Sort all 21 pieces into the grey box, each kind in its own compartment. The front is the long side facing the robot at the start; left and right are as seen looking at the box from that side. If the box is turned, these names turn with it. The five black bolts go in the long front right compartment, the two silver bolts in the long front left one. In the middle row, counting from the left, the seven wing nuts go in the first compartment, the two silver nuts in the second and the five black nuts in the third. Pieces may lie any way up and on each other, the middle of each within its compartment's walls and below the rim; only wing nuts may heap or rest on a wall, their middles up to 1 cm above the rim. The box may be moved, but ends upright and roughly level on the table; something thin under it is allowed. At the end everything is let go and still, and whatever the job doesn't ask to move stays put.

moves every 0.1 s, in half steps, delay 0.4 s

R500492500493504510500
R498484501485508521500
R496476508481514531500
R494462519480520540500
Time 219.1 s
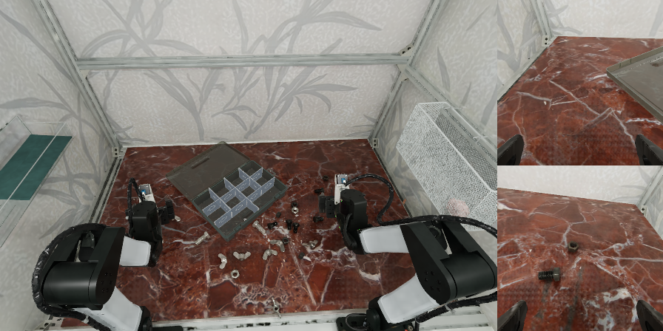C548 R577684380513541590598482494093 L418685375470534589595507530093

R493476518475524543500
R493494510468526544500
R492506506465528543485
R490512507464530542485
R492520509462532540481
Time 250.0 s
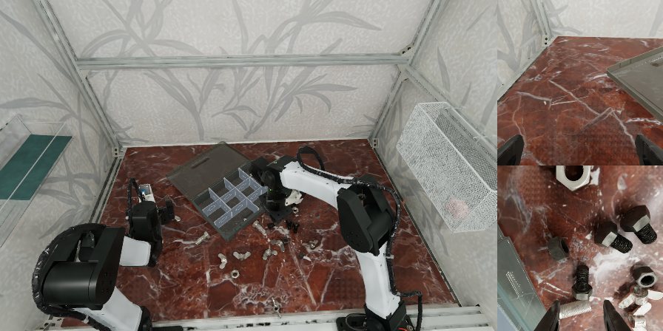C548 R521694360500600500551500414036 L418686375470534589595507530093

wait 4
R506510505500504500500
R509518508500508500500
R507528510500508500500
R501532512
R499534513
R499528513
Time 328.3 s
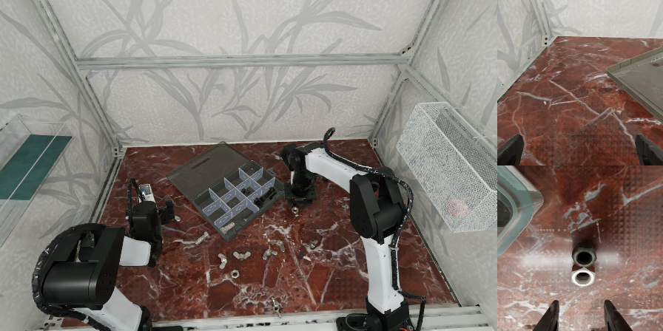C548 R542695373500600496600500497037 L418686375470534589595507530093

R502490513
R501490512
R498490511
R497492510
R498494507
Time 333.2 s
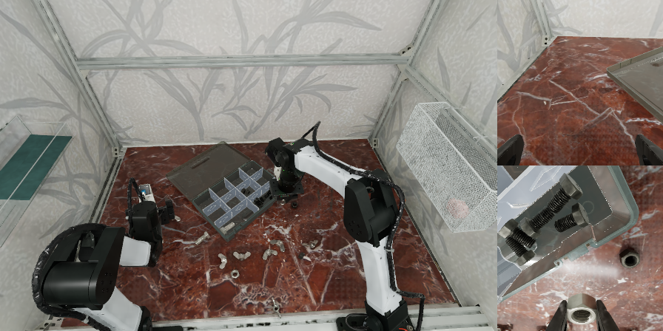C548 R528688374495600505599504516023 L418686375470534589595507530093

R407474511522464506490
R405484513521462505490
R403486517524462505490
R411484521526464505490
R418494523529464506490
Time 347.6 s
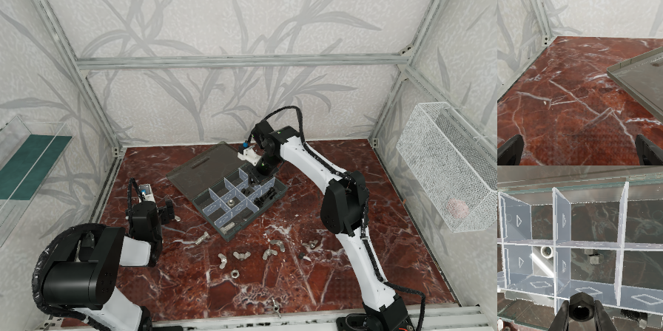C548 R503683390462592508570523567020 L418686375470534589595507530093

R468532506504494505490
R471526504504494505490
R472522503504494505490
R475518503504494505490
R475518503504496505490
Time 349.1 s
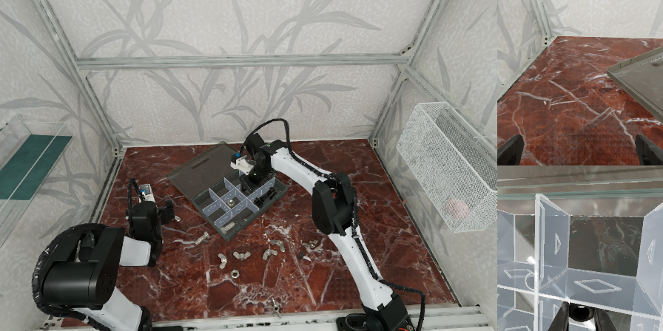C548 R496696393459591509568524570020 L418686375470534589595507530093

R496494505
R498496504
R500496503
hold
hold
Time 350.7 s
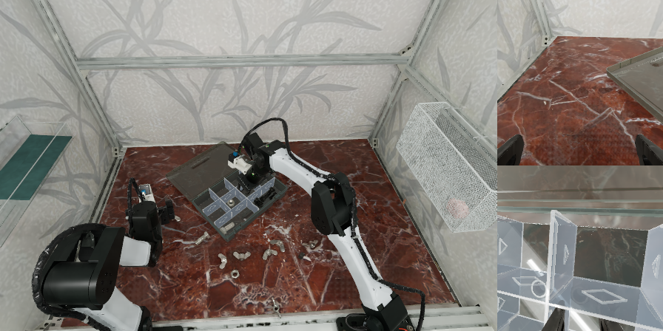C548 R494696393457590510566524571027 L418686375470534589595507530093

R552380469500500497500
R554382468501500494500
R558412450502498489500
R563442431498498484500
R562464429499498481500
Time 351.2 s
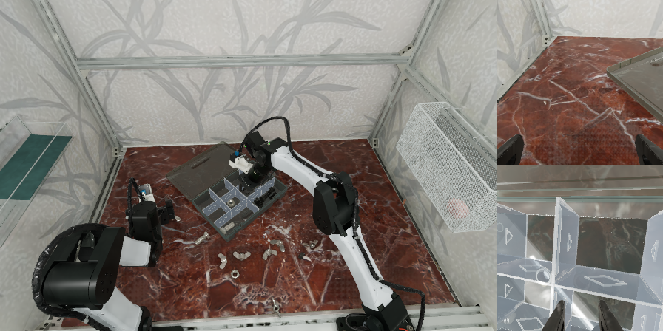C548 R497692391458591508566525571027 L418686375470534589595507530093

R563476431499500481500
R563484431501500482500
R566490421503498480500
R551482441507498485500
R547480446509498488508
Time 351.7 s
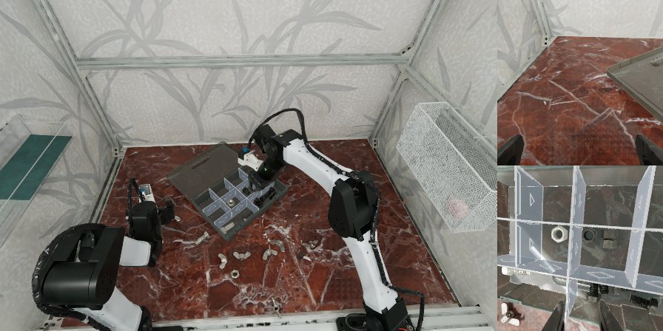C548 R506681382463593505567523571027 L418686375470534589595507530093

R549486444508498487508
R561496428505498484505
R549494442505498486500
R549494442507498485500
R552498439507498485500
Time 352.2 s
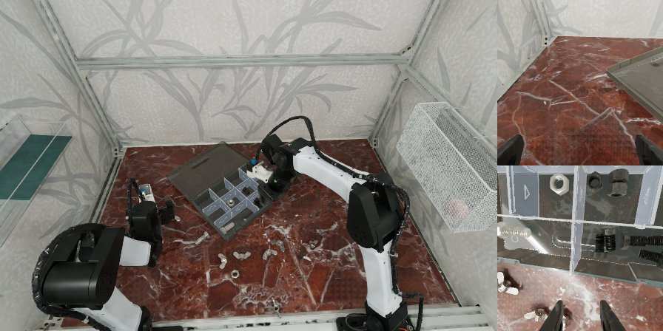C548 R515682370471596502568518571032 L418686375470534589595507530093

R562506425504498482500
R554500438504498485500
R552502442504500485500
R555506440503500483500
R563516424500500480500
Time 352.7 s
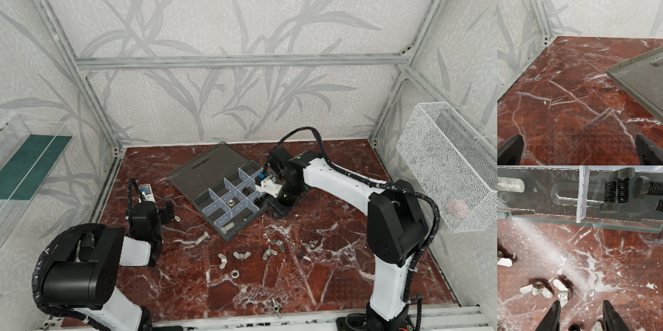C548 R524684357479598501568514572035 L418686375470534589595507530093

R555510437501500482500
R551510445503500483500
R547510453503502483500
R548514450500502483500
R544512455501504484500
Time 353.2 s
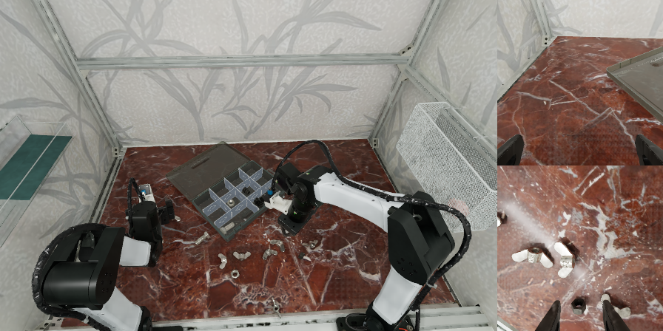C548 R532687345487599500567509574035 L418686375470534589595507530093

R540510463501504487500
R535512470501504487500
R528512477501504487500
R525514479502502489500
R526516481501502487500
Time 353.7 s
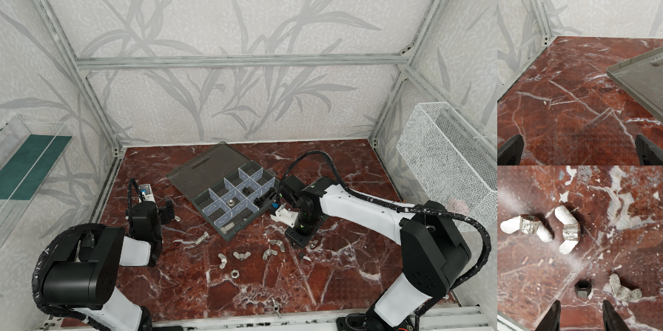C548 R537690337493600499566505575035 L418686375470534589595507530093

R527518480501502487500
R526518481501504487500
R526514481500504490500
R525510484500504490500
R525506487498504491500
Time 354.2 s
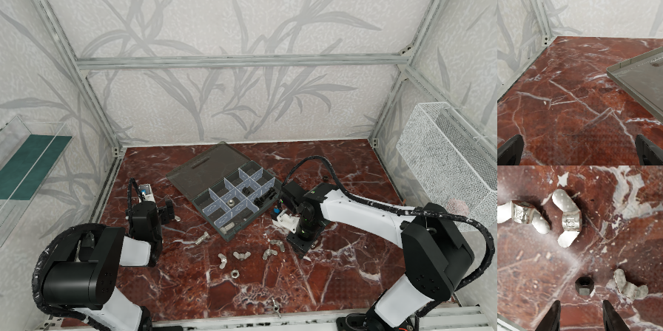C548 R539692335496600499566504575035 L418686375470534589595507530093

R523504488498504491500
R522504486498504491500
R522504486498504491500
R521502487498502491500
R517498490500502493500
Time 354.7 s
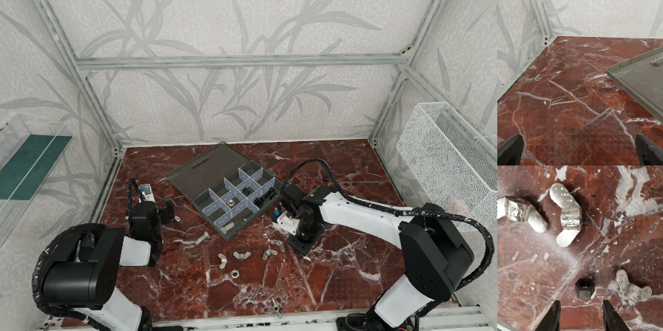C548 R539694334497600500566503575035 L418686375470534589595507530093

R510496493
R505496494
R502498496
hold
hold
hold
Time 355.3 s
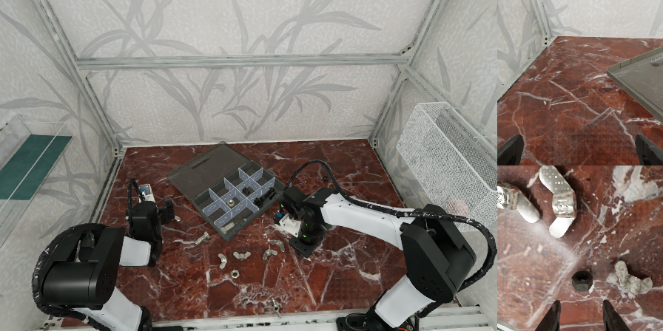C548 R542694333500600499567500574035 L418686375470534589595507530093

hold
R497516502
R497528502
R495536504
R495530506
R492528509
R493528508
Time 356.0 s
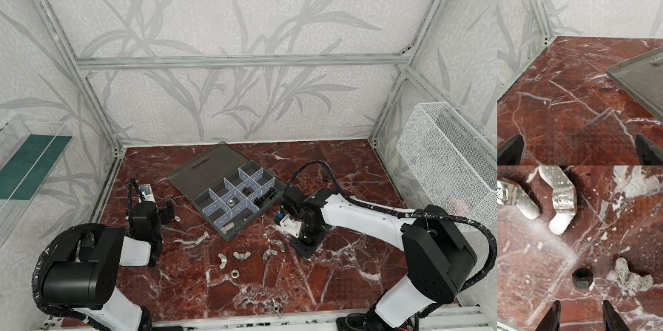C548 R542694332501600499567500574035 L418686375470534589595507530093

R495530506
R496532505
R495532506
R495530506
R496524505
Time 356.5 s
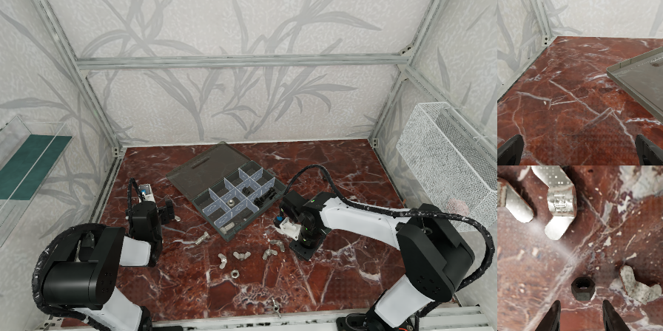C548 R542698332500600499567500574035 L418686375470534589595507530093

R496518505
R496514505
R496514505
R497514502
R498512501
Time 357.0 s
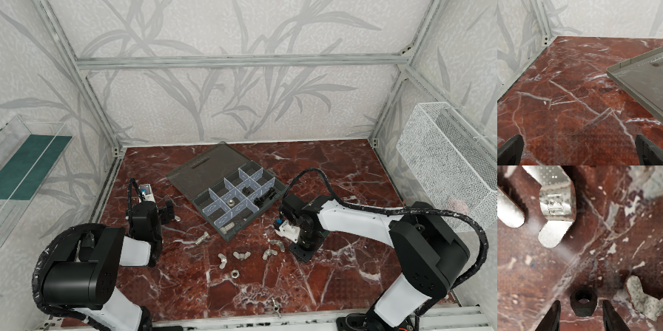C548 R542701332500600499567500574035 L418686375470534589595507530093

R498506501
hold
hold
hold
hold
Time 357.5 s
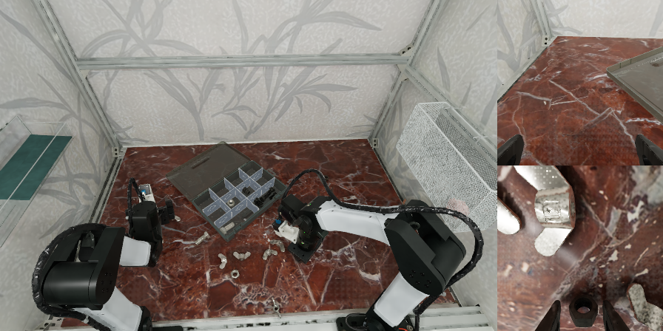C548 R542703333501600499567500574035 L418686375470534589595507530093

R500498500500500500465
R500498500500500500465
R500496500500500500478
R500496500500500500478
R501470502500500500478
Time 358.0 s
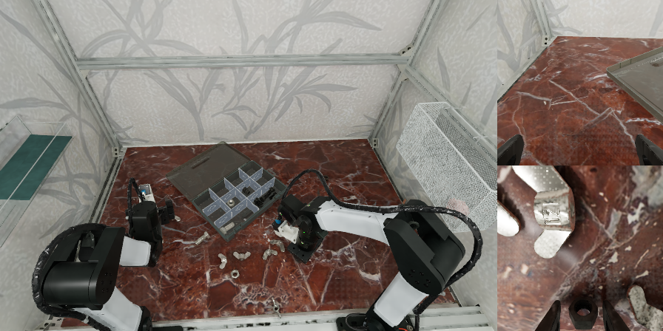C548 R541703333501600499567500574028 L418686375470534589595507530093

R501446502
R498426504501506502490
R496414508505512504490
R490422517511526505490
R486438525511540502490
R479452535513550501490
R470456547514554502490
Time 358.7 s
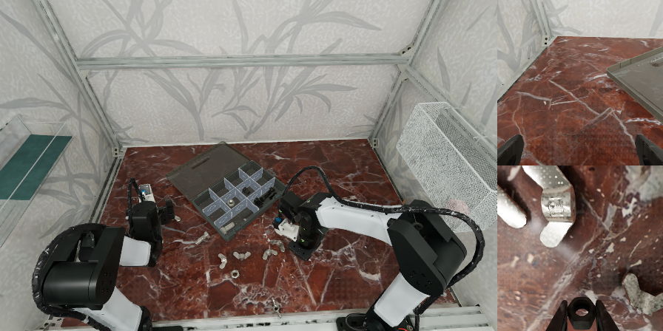C548 R541699333501600498568500573022 L418686375470534589595507530093

R466464555514556502490
R464468559514558502490
R462470563515560504490
R460468567516560505490
R459468570518560507490
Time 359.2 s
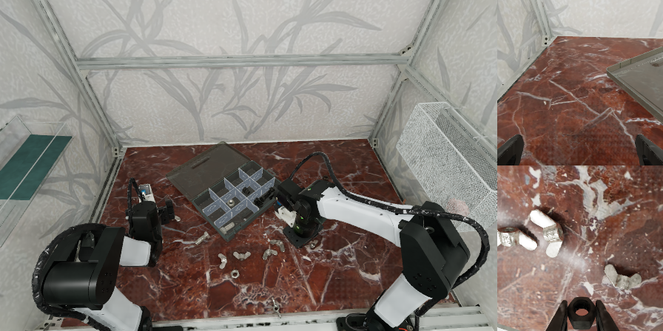C548 R537689339500600505583497556022 L418686375470534589595507530093

R458470571518560507490
R456470572518558507490
R457472574518558507490
R457472574519558509490
R460472574518558511490
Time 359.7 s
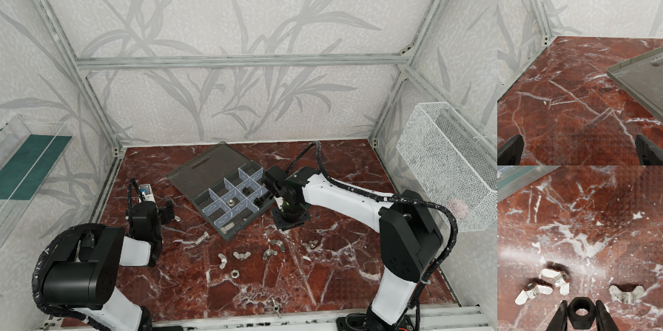C548 R529686351501599512597496524022 L418686375470534589595507530093

R460472574518558511490
R458472575519558513490
R460474574519558513490
R462476573519558513490
R463476572521558515490
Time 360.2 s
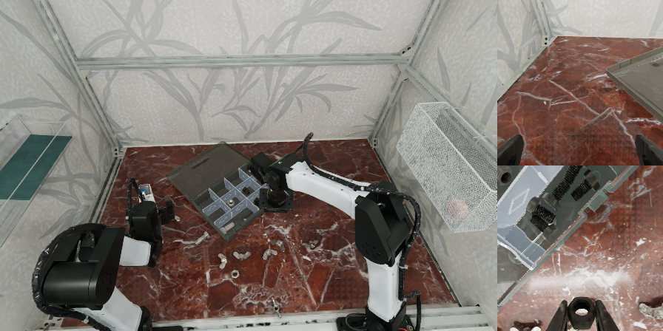C548 R520683364502598520600500490022 L418686375470534589595507530093

R463478572519558516490
R465480568520556517490
R465482568520556517490
R470486564520556517490
R472486563520556517490
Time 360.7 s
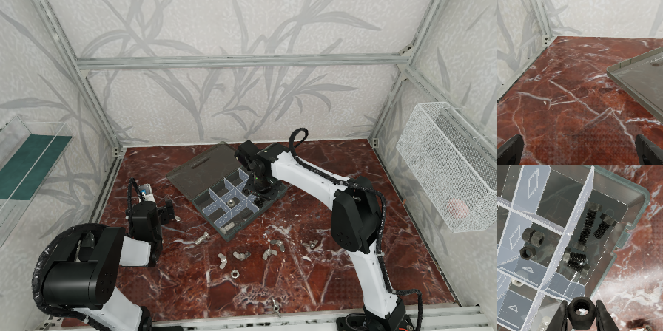C548 R511682378502596529590511459022 L418686375470534589595507530093

R477494554519556519490
R484498549520556520490
R494518536516546515490
R499530533515534511490
R499522528513522508490
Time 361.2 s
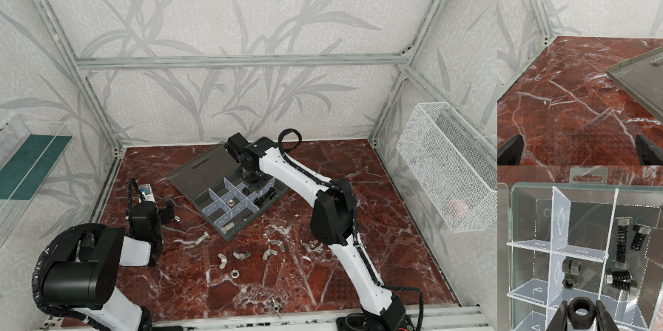C548 R504682390501593537571525434022 L418686375470534589595507530093

R500524527511514505490
R500516530512508503490
R504522529511506502490
R506526525507506500490
R505516526508504501490
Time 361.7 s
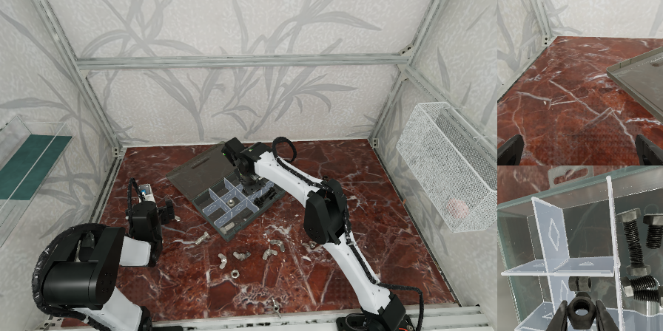C548 R502689393504592539553531421022 L418686375470534589595507530093

R505512526510504500490
R506510525510504500490
R508510524507504500490
R508512524507504500490
R509510523507504500490
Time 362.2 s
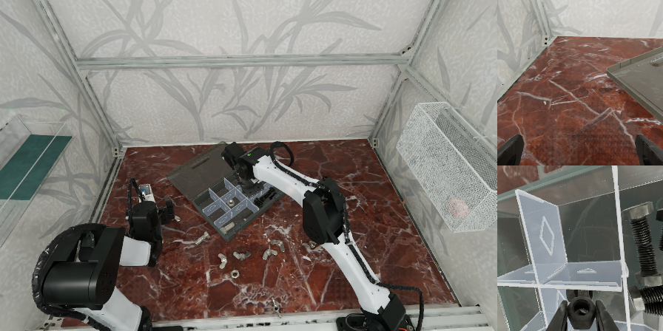C548 R502694394504592540552532421022 L418686375470534589595507530093

R508504521507504500490
R509502518507502500490
R509502516506502498490
R509502516506502498490
R511502512
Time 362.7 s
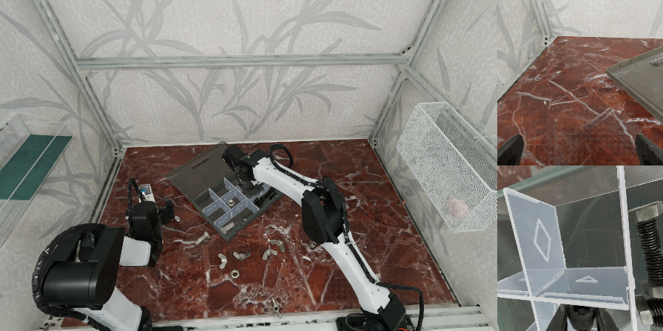C548 R502697395504591541551533421022 L418686375470534589595507530093

R511502512
R512502509
R508502504
R501494504
R497492502
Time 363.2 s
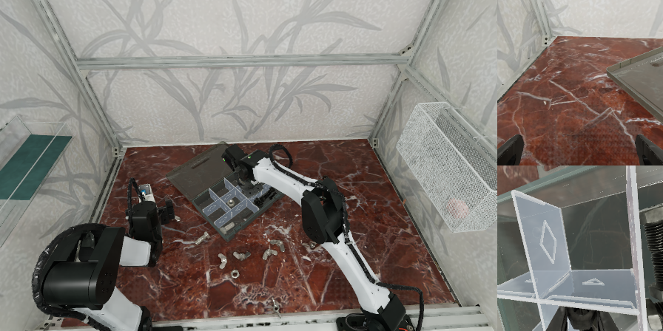C548 R501697397503590543551535421022 L418686375470534589595507530093

R497492502
R497492502
R497492502
R498492504
R500492503
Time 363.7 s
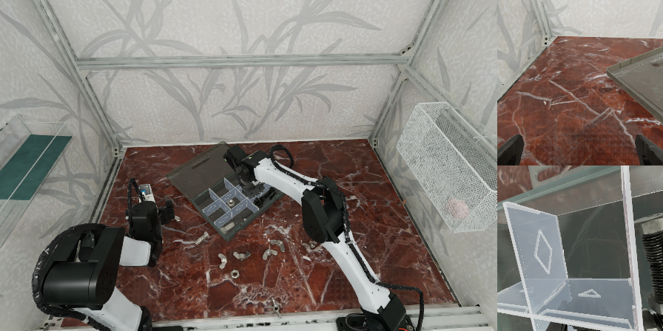C548 R503698397505590543551535421022 L418686375470534589595507530093

R498492504
R497492502
R497492502
R498494501
R500496503
R501496502
R498496501
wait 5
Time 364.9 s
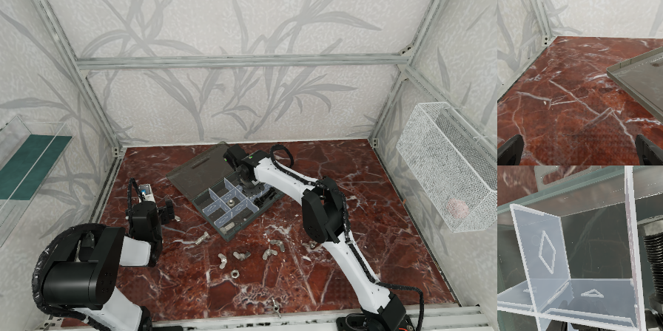C548 R503697398505590543551535421022 L418686375470534589595507530093

R502500499497500500514
R502498499497500500508
R500498497500500500506
R497504500
R498488494
R499466488501502502500
R497428482505502504500
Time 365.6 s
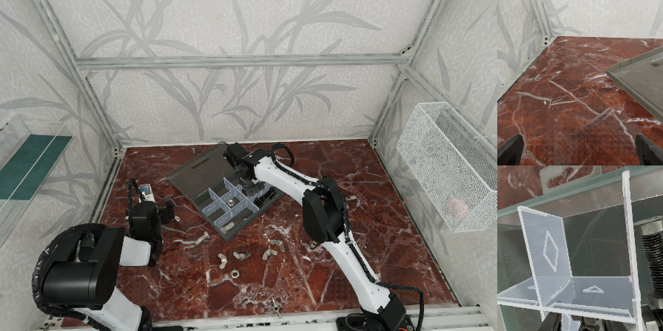C548 R503696398505590543551535421031 L418686375470534589595507530093

R492392476509502508500
R492374476509500508500
R496366478509498508500
R526394488504498502500
R560436491495496494500
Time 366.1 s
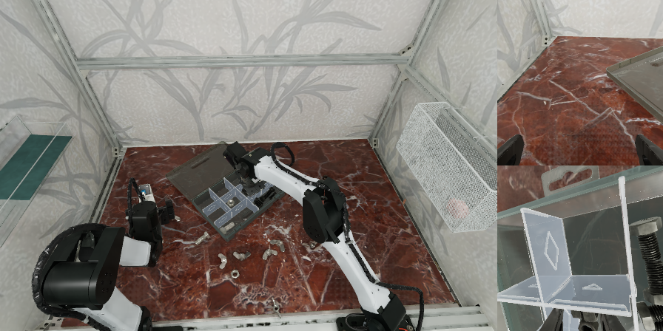C548 R503694397505590543551534421030 L418686375470534589595507530093

R585472494489494485506
R601488503487492485506
R604496506485490486500
R567490500490490493500
R556490499489488495509
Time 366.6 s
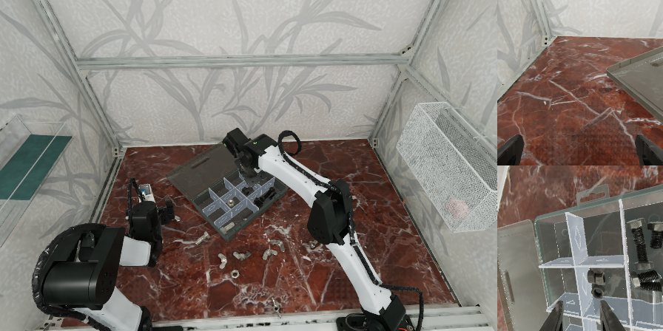C548 R505678395503589546552538423031 L418686375470534589595507530093

R558492497489488495509
R572498497486486495505
R562496497490490497500
R568496502492490499510
R565496507493488500510
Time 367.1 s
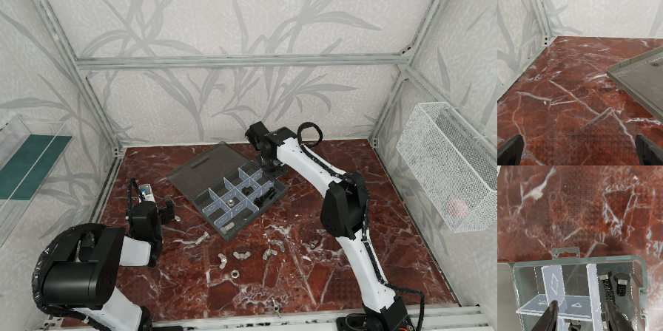C548 R522680399511591539556527422041 L418686375470534589595507530093

R569498509492488499505
R549494506496488501500
R556498509496490501505
R559504506493488500505
R567506510493488500500
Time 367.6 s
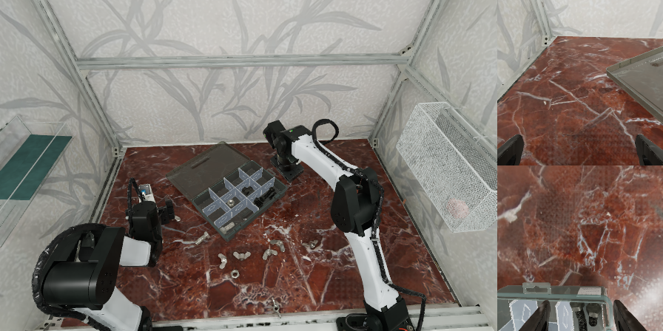C548 R537683401515593532560517422053 L418686375470534589595507530093

R553500508496490501500
R558506507496490501500
R558510507493488500500
R564516510493486500500
R549512509494488502500
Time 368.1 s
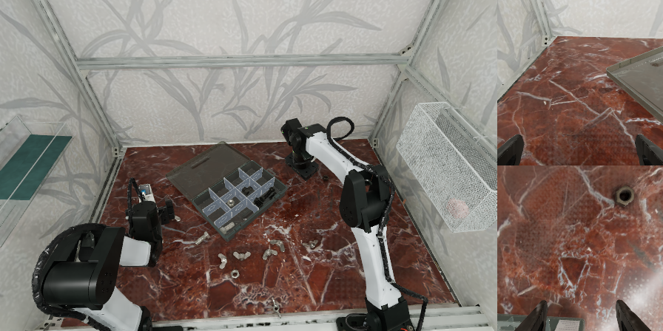C548 R552686404518594528564511424057 L418686375470534589595507530093

R554522510493488500500
R554534510489488498500
R553542511489488498500
R544554512486488498500
R534556512487488499500
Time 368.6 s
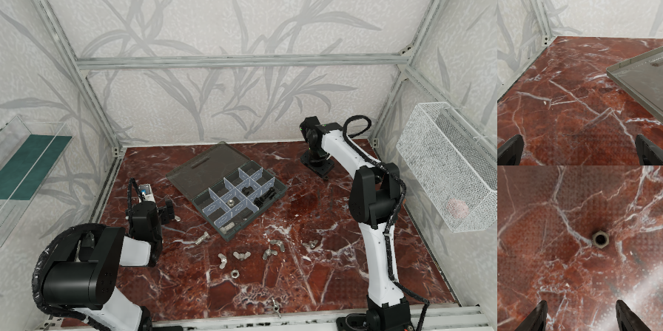C548 R566687407520595526566506426057 L418686375470534589595507530093

R518546511491490502500
R506540508494492502500
R497536510498494504500
R495536511
R496538508
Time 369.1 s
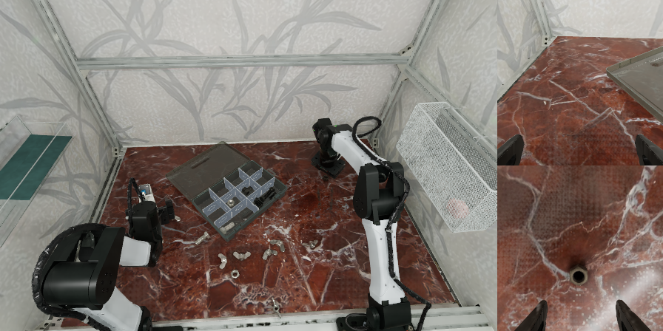C548 R577693409522595521570499429057 L418686375470534589595507530093

R498540504
R501542502496500505500
R502546499494500505500
R501548494494500505500
R498542494494500505500
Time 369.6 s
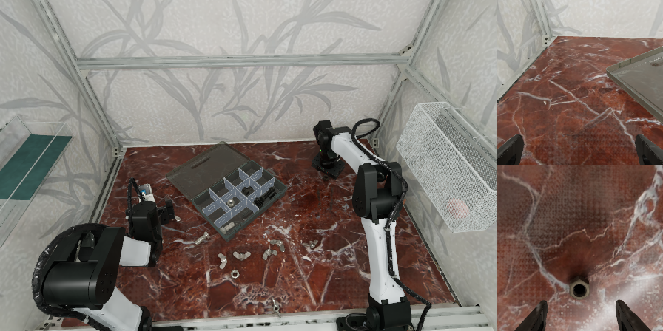C548 R578696411522595522572499431057 L418686375470534589595507530093

R497534492494500505500
R494530492494500505500
R496530491494500505500
R496530491494500505500
R496528491494500505500
